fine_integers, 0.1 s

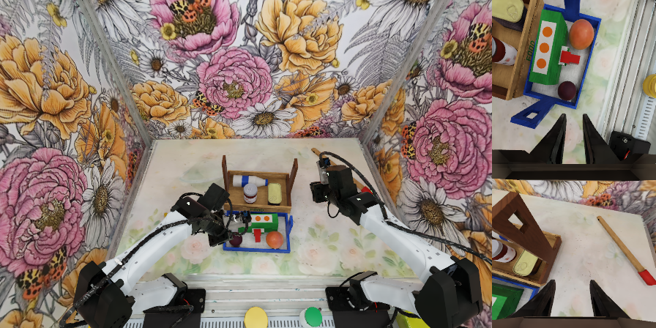R 343 -207 179, 74 9 -67, 18 -98 6, 51. L 174 124 138, 8 -39 -92, -97 -22 1, 24. Camera -126 71 889, 63 -1 -78, -1 -100 0
34345,-20703,17873,-28420,-2921,-12679,5091,17365,12445,13800,22255,-17707,4485,2369

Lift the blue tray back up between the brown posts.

33977,-27077,14159,-28873,-6112,-9048,5000,17074,8478,11867,21214,-18616,4644,2276
